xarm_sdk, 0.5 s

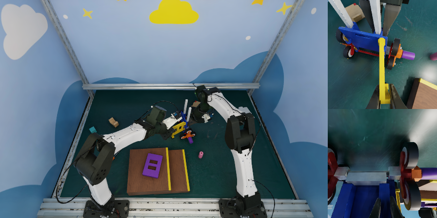R 415 -92 92, -12 49 -86, -97 -25 0, 15. L 354 -2 118, 36 -60 -72, -86 -51 -2, 12. Camera -126 36 892, 63 1 -78, 0 -100 -1
right.set_servo_cartesian([414.6, -92.5, 91.5, -179.8, 30.3, -75.7])
right.set_gripper_position(138)
left.set_servo_cartesian([354.3, -2.3, 117.9, -178.6, -44.3, -60.5])
left.set_gripper_position(109)

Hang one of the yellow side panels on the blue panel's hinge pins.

right.set_servo_cartesian([414.4, -92.3, 91.6, -179.7, 30.4, -75.6])
right.set_gripper_position(0)
left.set_servo_cartesian([352.8, -2.7, 107.7, -179.1, -44.0, -60.2])
left.set_gripper_position(0)
